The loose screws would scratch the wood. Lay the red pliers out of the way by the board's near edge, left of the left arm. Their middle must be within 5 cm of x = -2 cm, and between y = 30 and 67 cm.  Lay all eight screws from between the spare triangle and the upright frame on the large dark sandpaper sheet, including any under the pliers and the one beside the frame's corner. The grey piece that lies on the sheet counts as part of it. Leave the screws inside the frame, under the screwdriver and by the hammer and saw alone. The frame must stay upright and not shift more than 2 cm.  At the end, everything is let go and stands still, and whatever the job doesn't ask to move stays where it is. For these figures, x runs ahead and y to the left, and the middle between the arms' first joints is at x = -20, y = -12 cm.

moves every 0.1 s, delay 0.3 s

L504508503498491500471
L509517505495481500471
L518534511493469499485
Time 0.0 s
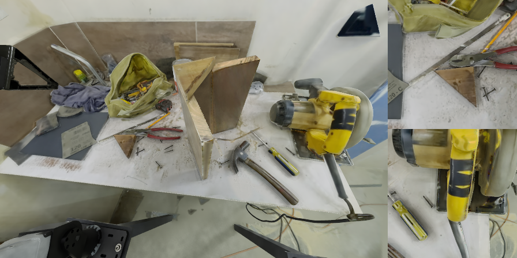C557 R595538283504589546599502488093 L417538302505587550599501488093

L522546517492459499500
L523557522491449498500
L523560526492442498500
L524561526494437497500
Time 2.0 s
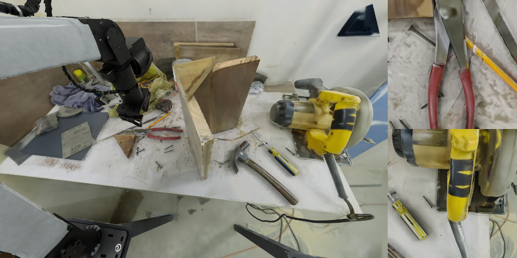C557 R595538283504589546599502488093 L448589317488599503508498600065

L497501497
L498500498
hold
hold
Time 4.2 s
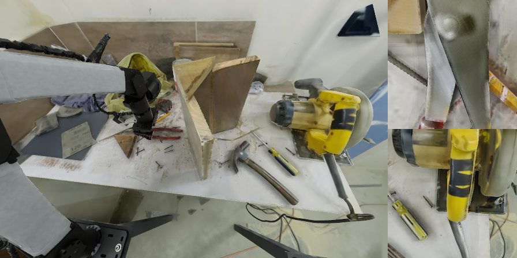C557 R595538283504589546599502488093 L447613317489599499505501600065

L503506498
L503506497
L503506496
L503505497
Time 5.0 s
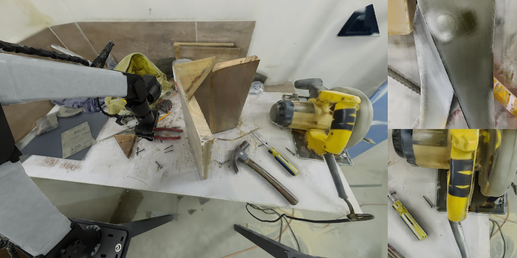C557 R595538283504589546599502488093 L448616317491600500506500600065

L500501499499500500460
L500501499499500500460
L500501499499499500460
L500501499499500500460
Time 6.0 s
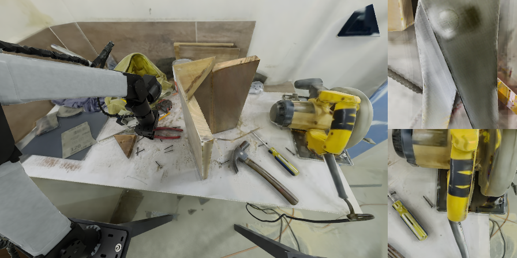C557 R595538283504589546599502488093 L448616316491600500507501600053

L500451504504499500490
L499453503504499500490
L499460502505499500490
L499465503506500500490
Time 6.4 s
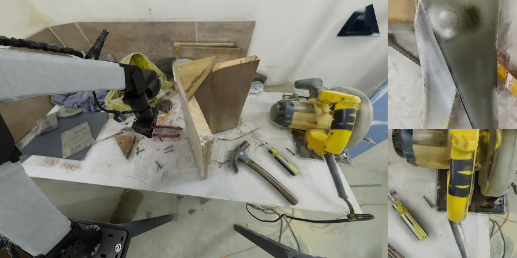C557 R595538283504589546599502488093 L449610316491599496507505600053

L499469504506500499490
L500471505507500499490
L500471506507499499490
L500471507507499499490
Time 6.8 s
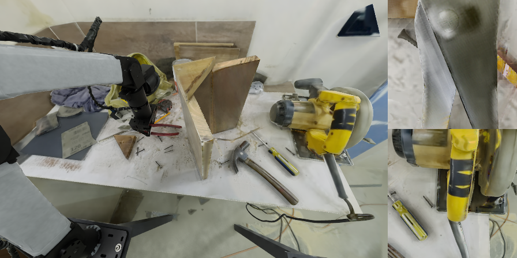C557 R595538283504589546599502488093 L448607315490599494507507600053

L501474507507500499490
L500481506506500499490
L499492503
hold
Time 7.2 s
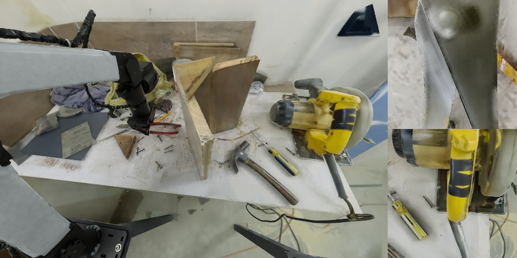C557 R595538283504589546599502488093 L448603315491600496507505600053

L499503501
L499503501
L499503501
L500503501
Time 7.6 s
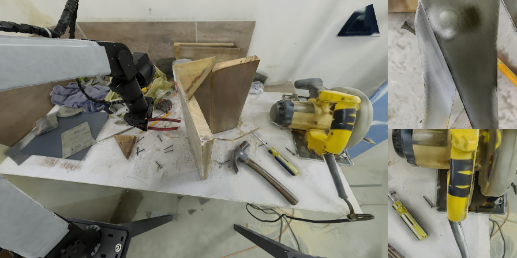C557 R595538283504589546599502488093 L449598316492600500507501600053

L500503501
L500503501
L500503501
L500503501
L500503501
L491503495
L482503489
L464502477
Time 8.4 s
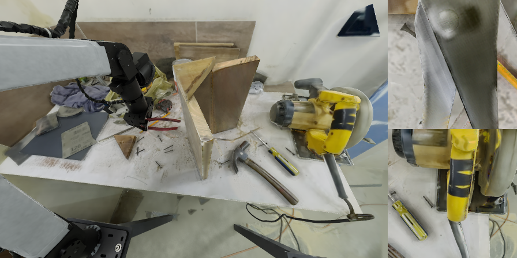C557 R595538283504589546599502488093 L448598317492600500507500600053

L452495469500502500490
L445488466502503499490
L444488467503505499490
L444492466503506499490
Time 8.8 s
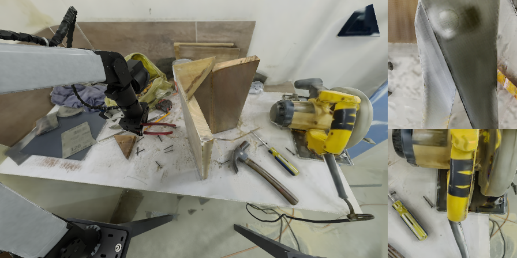C557 R595538283504589546599502488093 L441602312491600497505504600053

L445496465502507499490
L445497465502508499490
L445497466502509499490
L446497466502510499490
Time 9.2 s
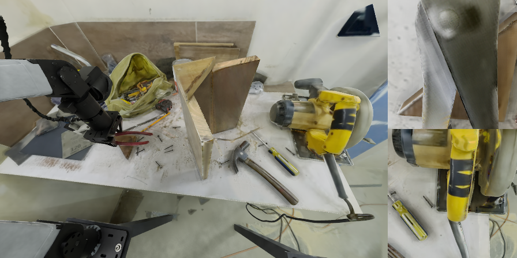C557 R595538283504589546599502488093 L421599300492600498502502600053

L446498466501510499490
L453512469501510499490
L459525473501511498490
L478538485501511498490
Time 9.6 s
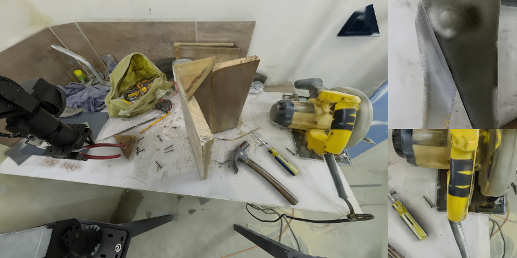C557 R595538283504589546599502488093 L401598288492600499501501600053

L491542497503510499490
L499537508504509499490
L501531511504506499490
L500520512505504500490
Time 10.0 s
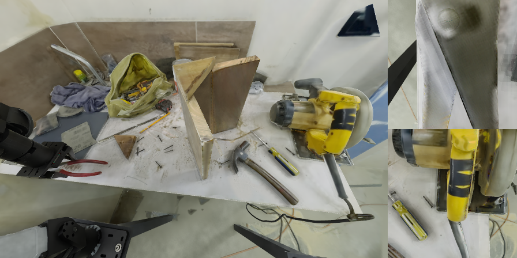C557 R595538283504589546599502488093 L387605277493600497503504600053

L501515510504503500490
L502510507503503499490
L503508504502503499490
L504506503501502498490
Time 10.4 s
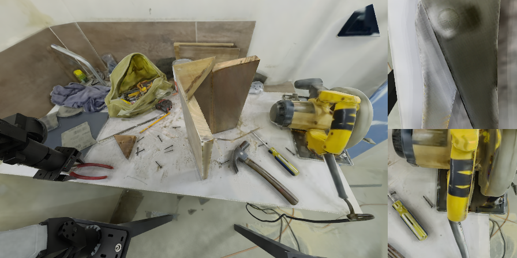C557 R595538283504589546599502488093 L387614278492600498508502600053

L506506502501502498490
L506505501500502498490
L506505501500502498490
L505505501
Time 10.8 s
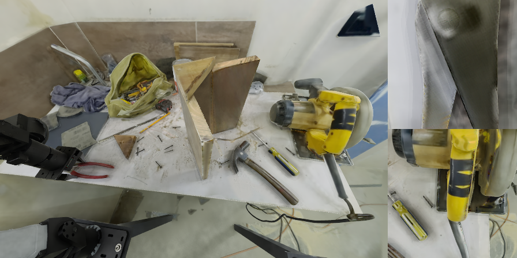C557 R595538283504589546599502488093 L386615279491600500509501600053

L505503501
L503502501
L502501501
L502501501
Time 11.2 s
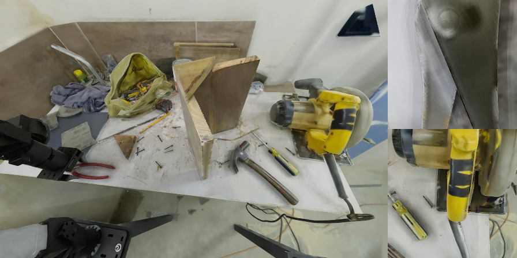C557 R595538283504589546599502488093 L387616278493600499509501600053

L502501501
L502501501
L502501501
L502501501
L502501501
L502501501
L502501500
hold
L502501500500500499514
L502501500500500499513
L502501500500500499512
L500501498
L499501497
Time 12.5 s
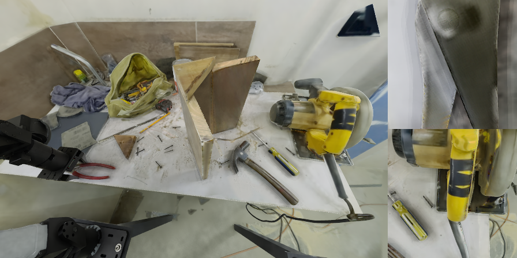C557 R595538283504589546599502488093 L387616279493600500510501599059

L499501497
L499492497
L499482497
L509462498499502500500
L518442502501506500500
L544449505502510500500
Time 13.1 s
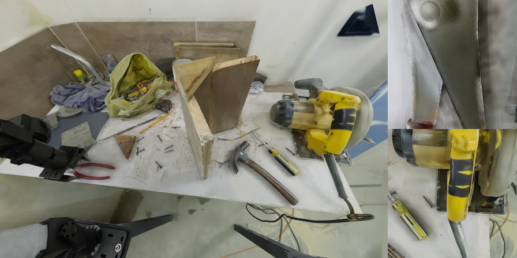C557 R595538283504589546599502488093 L388616279494600500511500599065

L568468501500513499500
L585490495496514497500
L586499492495512497500
L583500494496511497500
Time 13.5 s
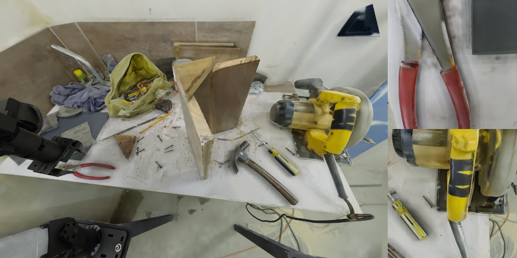C557 R595538283504589546599502488093 L396603283493600505521497598065

L581499497498510498500
L580499500498510498500
L579498504498510498500
L566495508500509498500
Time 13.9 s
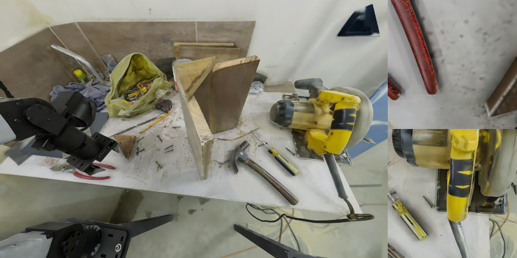C557 R595538283504589546599502488093 L425602282496600502546500589065

L553495508501508497500
L534495507501507498500
L524495506501508498500
L514494505501505498500
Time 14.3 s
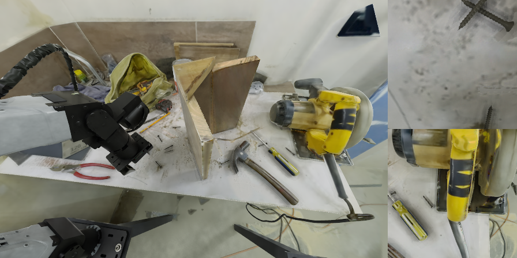C557 R595538283504589546599502488093 L450604282498600499562502578065

L508494505501503499500
L505494505
L504495505
L503495504
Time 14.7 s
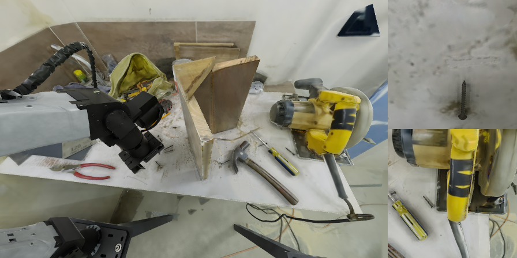C557 R595538283504589546599502488093 L457604283499600498567502574065

L503495503
L502495502
L500497500
L499499499
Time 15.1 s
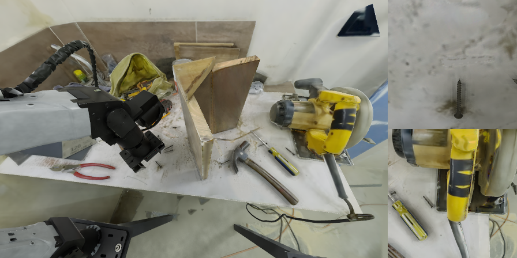C557 R595538283504589546599502488093 L458603283499600499568501574065

L498499499
hold
hold
hold
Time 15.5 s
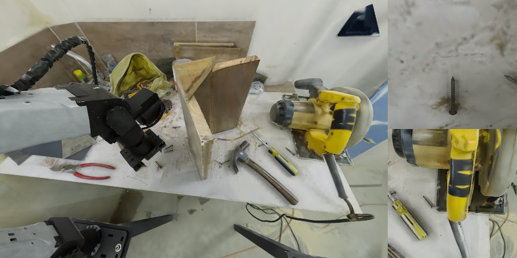C557 R595538283504589546599502488093 L458603284500600499568501573065

hold
L501507500501500500460
L501515499501500500460
L502523498501500500472
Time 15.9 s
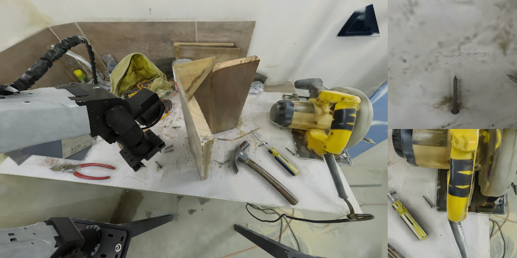C557 R595538283504589546599502488093 L458602284499600499568501573065

L501531497500500500492
L502530498
L503527500
L503521502
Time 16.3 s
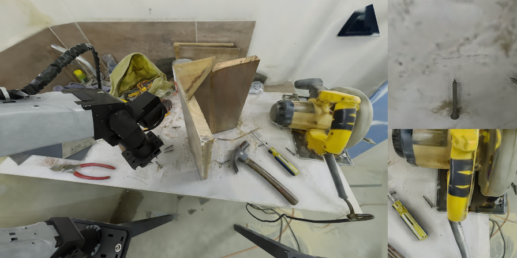C557 R595538283504589546599502488093 L458606283499600499569501572020

L502518502
L502515501
L501514500
L500512499
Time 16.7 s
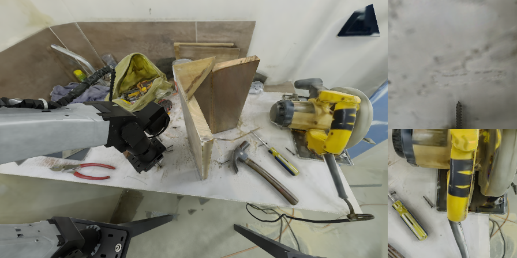C557 R595538283504589546599502488093 L459612283499600498569502572018

L499511498
L499509497
L499507497
L499507497
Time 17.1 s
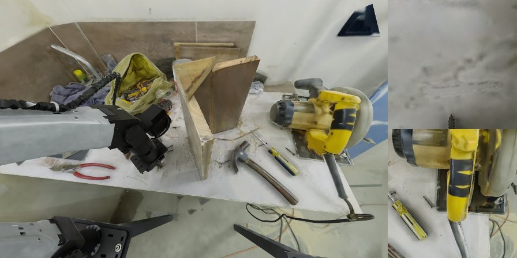C557 R595538283504589546599502488093 L459615283500600500570500572018

L498507497
L498507497
L498505497
L499504498
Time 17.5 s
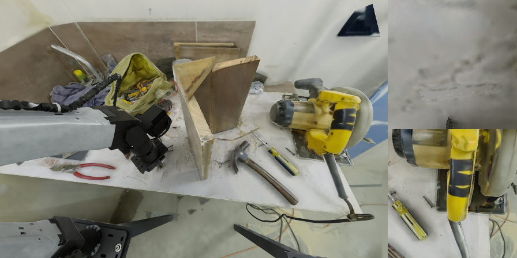C557 R595538283504589546599502488093 L459616283500600500570500572018

L499504498
L499504498
L499504498
L499504498
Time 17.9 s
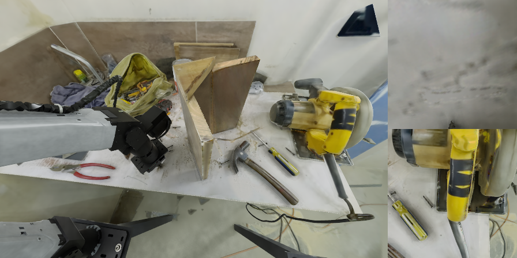C557 R595538283504589546599502488093 L459616283500600500569500573018

L499504498
L499504498
L499504498
L499504497
L499504498
L499502498500500500482
L499500497500500500482
L499500498499500500495
L499497497
L499497497
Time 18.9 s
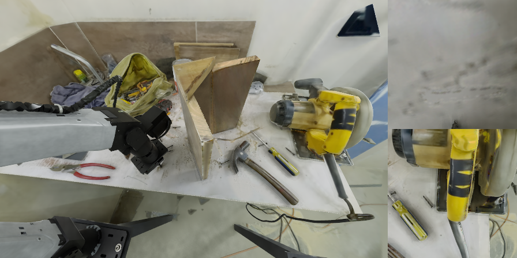C557 R595538283504589546599502488093 L459616283500600500569500573004

L498497497
L498490497
L498482497
L497469497
L498456501
L498456503
L495463500
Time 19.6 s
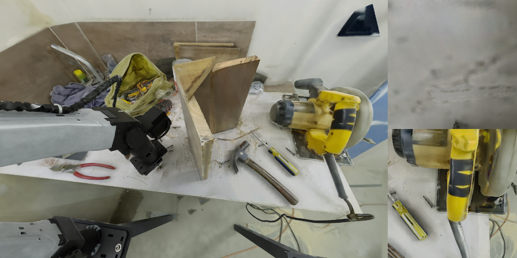C557 R595538283504589546599502488093 L458615282499600498569502573002

L493477496
L494485496
L496488500
L498488502
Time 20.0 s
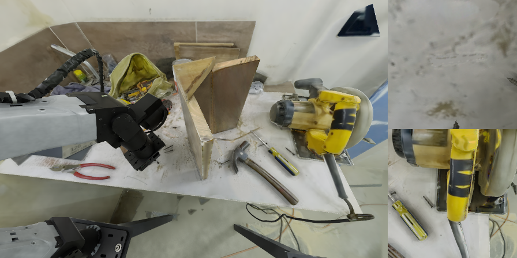C557 R595538283504589546599502488093 L459606283500600500569500573002

L499488504
L499488504502500498498
L500490504502500498498
L500493502
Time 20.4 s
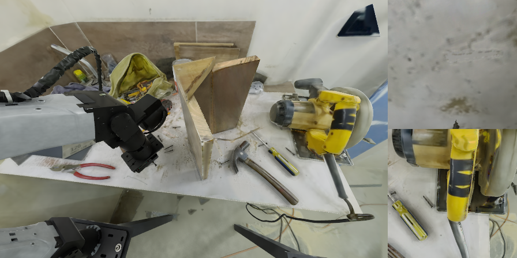C557 R595538283504589546599502488093 L458605281498600497569503573002

L500498500
hold
hold
hold
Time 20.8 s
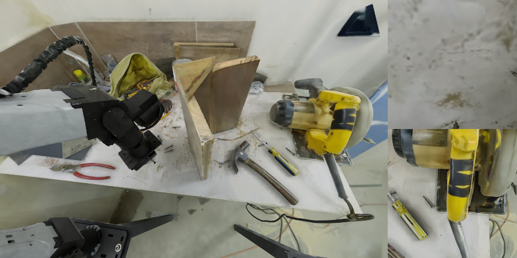C557 R595538283504589546599502488093 L458602283500600499569501573002

hold
L489500503500501500498
L478500506501502500498
L455500511501503500498
L438501512500505501498
L425503514499508501498
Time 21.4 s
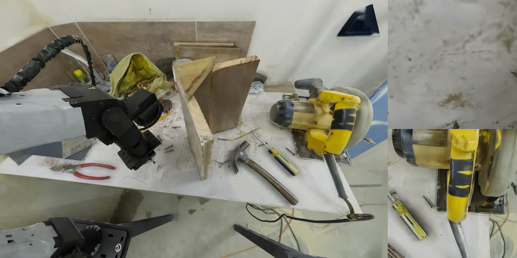C557 R595538283504589546599502488093 L456602283500600499569500573002

L423504514498511502498
L423505513498514501498
L424504513498516501498
L424504517498517501498
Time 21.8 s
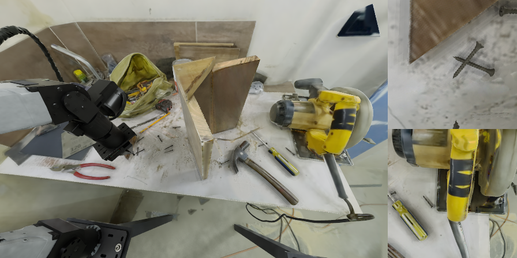C557 R595538283504589546599502488093 L436600290501600502566498575002

L425503521498517501498
L425504521498517501498
L425504520498516500498
L424505519498515500498
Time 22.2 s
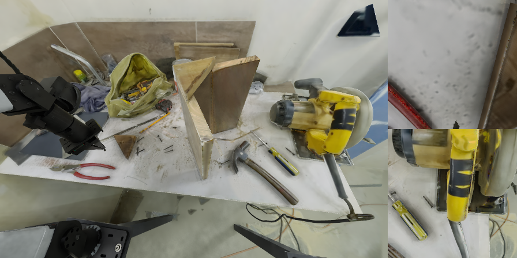C557 R595538283504589546599502488093 L409600295501600501569499572002

L424506519498514500498
L425507519498514500498
L426509518497513499498
L444523513497511499498
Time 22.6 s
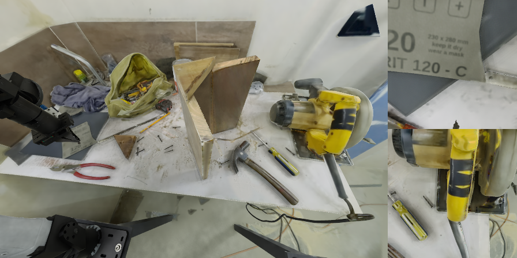C557 R595538283504589546599502488093 L382599302500600502575499566002

L462536508496510498498
L487541501496508498498
L495537503498506499498
L497527505500504501498
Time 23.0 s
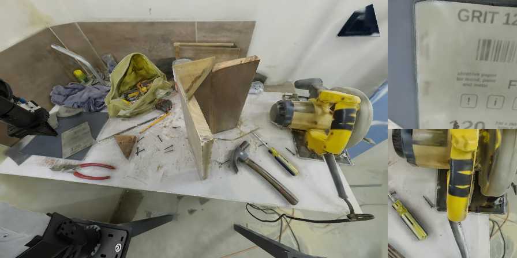C557 R595538283504589546599502488093 L357601308499600503579499561002

L499525504
L500522503
L501521502
L502519501
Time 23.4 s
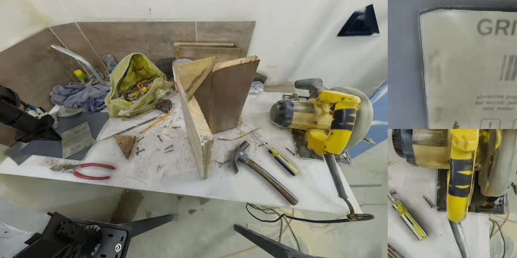C557 R595538283504589546599502488093 L355607308501600501582499557002

L502518501
L502517500
L502517500
L502515499
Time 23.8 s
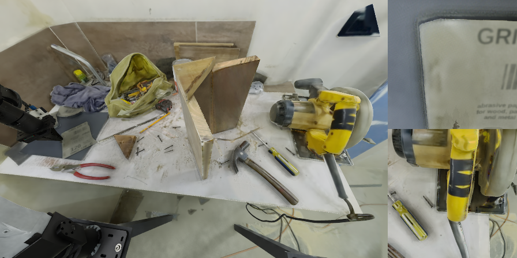C557 R595538283504589546599502488093 L355609309500600502582499557002

L502509500
L501503501
L500499502
L501499502
